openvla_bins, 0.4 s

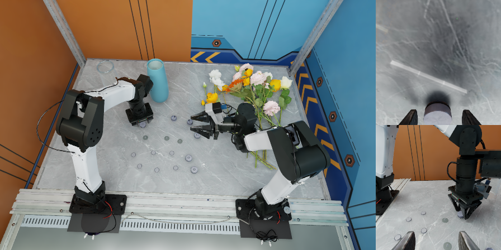R 21 -7 774, -100 -4 1, 4 -85 52, 45. L -202 -9 948, -2 50 86, 91 -34 22, 45. Camera 837, 2 -51 -86

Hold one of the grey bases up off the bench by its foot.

128 128 128 128 128 128 120 127 128 128 128 128 127 116
